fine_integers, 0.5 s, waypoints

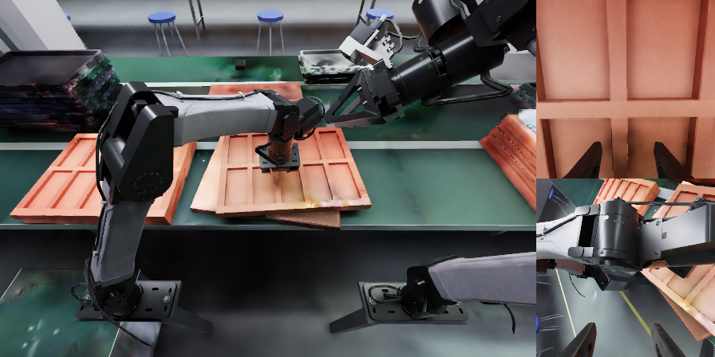R 220 -116 324, 9 78 -62, 57 -55 -62, 50. L 328 -26 66, 27 0 -96, 6 -100 2, 49. Camera -86 -5 551, 62 2 -79, 1 -100 -1
22011,-11561,32389,-21785,-6315,-4233,5033,32778,-2595,6617,30967,1032,4313,4881

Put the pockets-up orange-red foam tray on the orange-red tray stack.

22002,-11564,32384,-21786,-6314,-4231,5010,32355,-2049,5269,31229,1056,4116,4970
